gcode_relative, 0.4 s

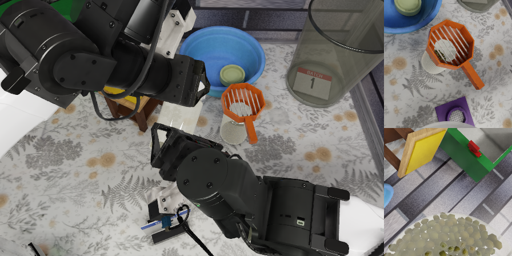R 211 23 306, 80 48 -36, -10 70 70, 63. L 284 -3 349, 41 -52 -75, -47 -82 32, 62. Camera -3 -2 709, 49 -2 -87, 0 -100 2

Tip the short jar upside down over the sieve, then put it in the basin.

T1 G91 G1 X0.2 Y0.1 Z0.9 A-3.1 B1.2 C-1.8 S39.7
T2 G91 G1 X3.8 Y-2.2 Z2.7 A3.5 B-1.2 C1.4 S40.0
